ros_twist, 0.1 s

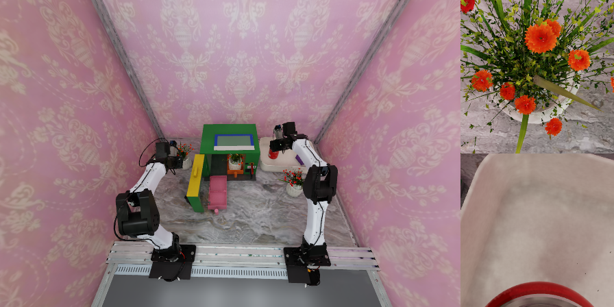R 565 -227 145, 56 16 -82, 27 -96 -1, 64. L 431 356 149, 64 0 -77, 1 -100 0, 49. Camera -100 40 889, 63 2 -78, 2 -100 0

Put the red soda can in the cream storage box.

right_twist: {linear: {x: 0.012, y: -0.003, z: -0.067}, angular: {x: -0.01, y: 0.02, z: 0.01}}
right_gripper: {position: 0.050}
left_twist: {linear: {x: 0.000, y: 0.000, z: 0.000}, angular: {x: 0.00, y: 0.00, z: 0.00}}
left_gripper: {position: 0.050}
